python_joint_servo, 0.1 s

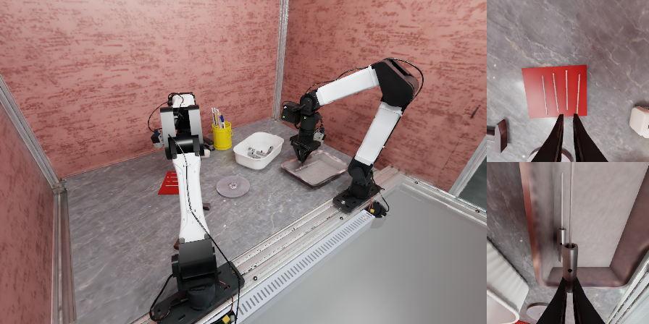R joints 14 83 52 -58 0 102, 223 -248 74, 1 -1 -100, -100 -5 -1, 11. L joints -21 143 136 -80 -15 -76, 473 159 83, 14 23 -96, 81 -58 -2, 17. Camera -270 375 561, 69 -47 -55, -57 -82 0
right.servo_j([0.251, 1.444, 0.901, -1.017, -0.004, 1.773])
right.gripper.move(0.011)
left.servo_j([-0.373, 2.490, 2.376, -1.395, -0.270, -1.323])
left.gripper.move(0.017)

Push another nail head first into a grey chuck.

right.servo_j([0.239, 1.459, 0.883, -1.005, 0.013, 1.779])
right.gripper.move(0.000)
